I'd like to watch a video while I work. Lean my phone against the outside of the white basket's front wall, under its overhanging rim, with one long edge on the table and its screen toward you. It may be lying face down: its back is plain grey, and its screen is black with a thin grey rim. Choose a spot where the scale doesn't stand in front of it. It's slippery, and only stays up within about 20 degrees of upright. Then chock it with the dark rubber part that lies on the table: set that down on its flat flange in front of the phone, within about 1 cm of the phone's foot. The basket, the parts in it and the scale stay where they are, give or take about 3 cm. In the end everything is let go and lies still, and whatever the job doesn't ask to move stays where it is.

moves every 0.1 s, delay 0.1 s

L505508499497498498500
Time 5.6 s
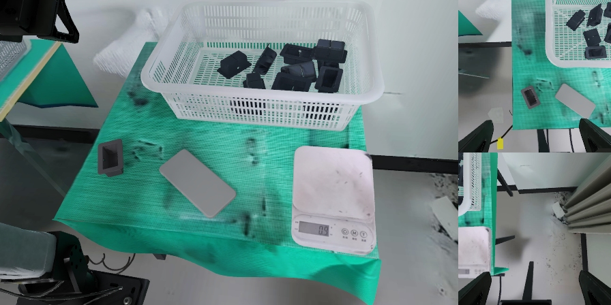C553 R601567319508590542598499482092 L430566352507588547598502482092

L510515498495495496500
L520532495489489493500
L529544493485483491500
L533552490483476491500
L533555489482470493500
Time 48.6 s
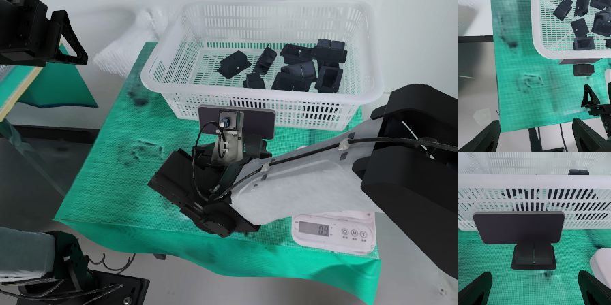C553 R494624341520540589598497479090 L433574350519589541596490476078

hold
hold
hold
hold
hold
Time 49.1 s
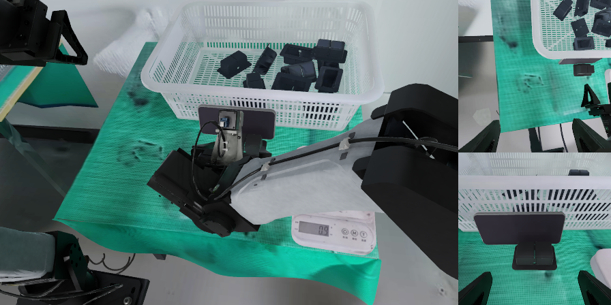C553 R494624341520540589598498479090 L433574350519589541596490476078

hold
hold
hold
hold
hold
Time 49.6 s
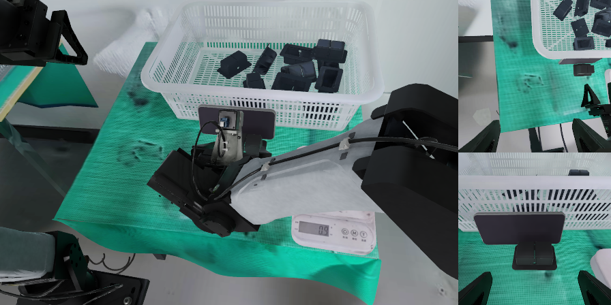C553 R494624341520540589598498479090 L433574350519589541596490476078

hold
hold
hold
hold
hold
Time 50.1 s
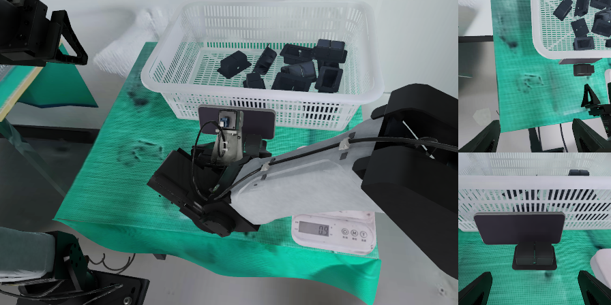C553 R494624341520540589598498479090 L433574350519589541596490476078

done
